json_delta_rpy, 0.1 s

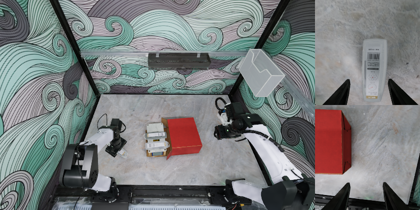R 260 -271 201, 33 4 -94, 13 -99 0, 57. L 233 320 41, 6 15 -99, 87 -48 -2, 66. Camera -122 68 884, 65 1 -76, 1 -100 0

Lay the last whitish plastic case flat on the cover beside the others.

{"left": {"position": {"x": 0.1, "y": 1.2, "z": -6.3}}}
